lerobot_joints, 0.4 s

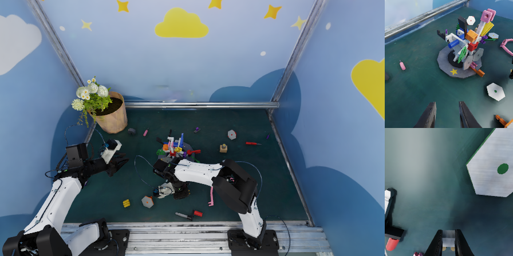R joints 60 114 79 -58 2 -43, 184 -7 41, 1 -6 -100, 98 22 0, 13. L joints 13 61 38 -25 50 39, 286 237 189, 60 -65 -47, -74 -68 1, 30. Camera -122 -54 889, 63 0 -77, 0 -100 0
{"right_j1.pos": 59.5, "right_j2.pos": 113.6, "right_j3.pos": 79.0, "right_j4.pos": -58.3, "right_j5.pos": 2.2, "right_j6.pos": -43.1, "right_grip.pos": 14, "left_j1.pos": 12.7, "left_j2.pos": 61.2, "left_j3.pos": 38.5, "left_j4.pos": -24.8, "left_j5.pos": 49.9, "left_j6.pos": 39.2, "left_grip.pos": 32}

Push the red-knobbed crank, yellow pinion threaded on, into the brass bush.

{"right_j1.pos": 54.2, "right_j2.pos": 108.4, "right_j3.pos": 79.3, "right_j4.pos": -62.0, "right_j5.pos": -4.8, "right_j6.pos": -46.3, "right_grip.pos": 0, "left_j1.pos": 9.2, "left_j2.pos": 60.6, "left_j3.pos": 41.3, "left_j4.pos": -41.2, "left_j5.pos": 48.4, "left_j6.pos": 49.8, "left_grip.pos": 24}
